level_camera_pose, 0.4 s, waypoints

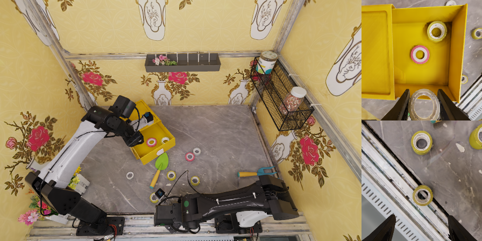R -41 789 160, -26 94 22, 67 1 74, 72. L -194 618 423, 26 92 29, 59 9 -80, 40. Camera 885, -1 76 65, 100 2 0
R490697290474594522567501574072 L451655356526592529559509420040

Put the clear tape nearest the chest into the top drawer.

R489702291474594522567501574072 L453662356524594524558506419036
